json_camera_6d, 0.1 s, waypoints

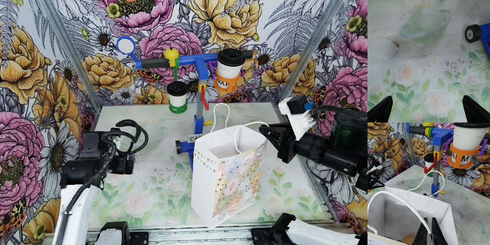R 217 19 498, -61 -32 73, 76 -49 43, 7. L -235 140 694, 6 9 99, 99 9 -7, 94. Camera 860, 0 -64 -77
{"right": {"position": [0.217, 0.019, 0.498], "rotation": [-0.219, -0.814, -0.538, 0.761, -0.488, 0.428], "gripper": 0.007}, "left": {"position": [-0.235, 0.140, 0.694], "rotation": [0.093, -0.992, 0.083, 0.994, 0.088, -0.067], "gripper": 0.094}}

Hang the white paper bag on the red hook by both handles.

{"right": {"position": [0.223, 0.017, 0.492], "rotation": [-0.208, -0.805, -0.556, 0.772, -0.484, 0.412], "gripper": 0.001}, "left": {"position": [-0.235, 0.140, 0.694], "rotation": [0.092, -0.992, 0.089, 0.994, 0.086, -0.066], "gripper": 0.094}}
